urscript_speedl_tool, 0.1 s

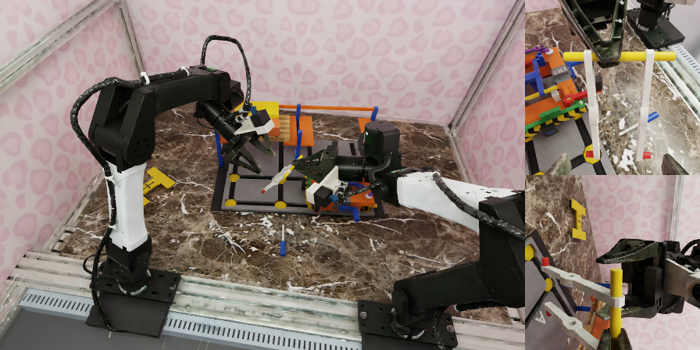R 82 524 511, -94 21 27, -17 -97 16, 7. L 5 550 548, 70 53 -47, -53 -6 -85, 65. Camera 746, 0 74 67, 100 0 0

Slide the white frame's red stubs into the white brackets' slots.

speedl(in_tool([0.000, 0.000, 0.000, 0.00, 0.00, 0.00]), a=5) # right
rq_move(255) # right
speedl(in_tool([0.000, 0.000, 0.000, 0.00, 0.00, 0.00]), a=5) # left
rq_move(91) # left
